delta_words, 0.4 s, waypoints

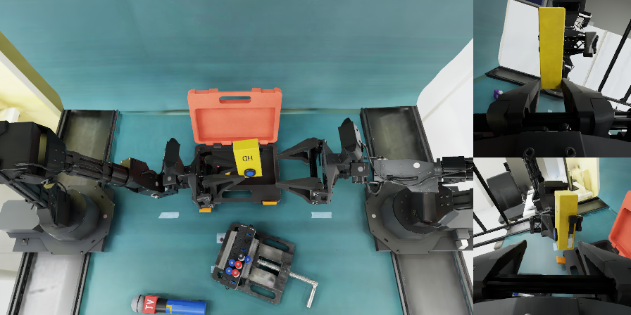R 89 605 252, -99 12 8, 11 27 96, 72. L -4 655 268, 98 -20 10, 4 -29 -96, 29. Camera 873, -2 91 42, 100 2 0

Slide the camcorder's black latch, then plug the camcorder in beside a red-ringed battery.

R left 3 down 11 near 2 tipnear 1 tipright 1 open 1 L left 6 down 10 near 17 tipnear 1 cw 4 close 29
